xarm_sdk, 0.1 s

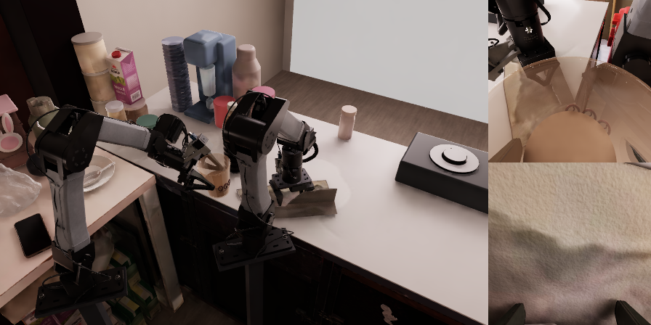R 133 -379 20, -4 -2 -100, -2 -100 2, 70. L 172 -161 137, -47 -79 -38, -86 51 0, 79. Camera -616 -38 837, 75 -20 -63, -28 -96 -2
right.set_servo_cartesian([132.6, -378.7, 19.7, 178.9, 2.5, -1.2])
right.set_gripper_position(644)
left.set_servo_cartesian([171.9, -161.3, 137.4, 179.8, -67.5, -120.7])
left.set_gripper_position(727)

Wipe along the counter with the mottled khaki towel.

right.set_servo_cartesian([87.9, -399.9, 13.7, 180.5, 5.0, 0.5])
right.set_gripper_position(648)
left.set_servo_cartesian([171.7, -161.3, 137.3, 179.7, -67.5, -120.6])
left.set_gripper_position(724)
